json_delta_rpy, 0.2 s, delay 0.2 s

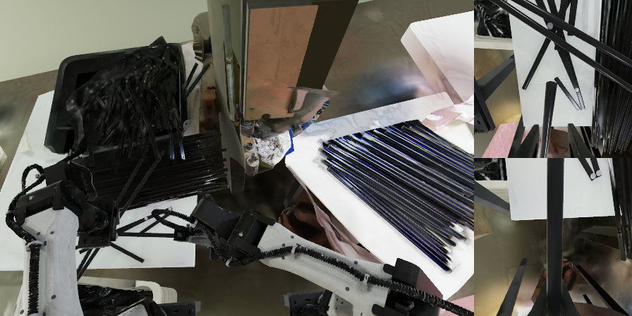R 183 57 103, 17 30 -94, 98 -10 15, 9. L 214 309 134, 3 -2 -100, 100 1 3, 29. Camera 54 12 798, 45 -3 -89, -7 -100 0

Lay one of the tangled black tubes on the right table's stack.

{"right": {"position": {"x": -2.0, "y": -18.3, "z": 2.3}, "rotation": {"roll": -0.6, "pitch": 0.2, "yaw": -1.0}, "grip": 0.00}, "left": {"position": {"x": 0.8, "y": 1.5, "z": -0.9}, "rotation": {"roll": -0.4, "pitch": 0.0, "yaw": 1.5}, "grip": 0.26}}
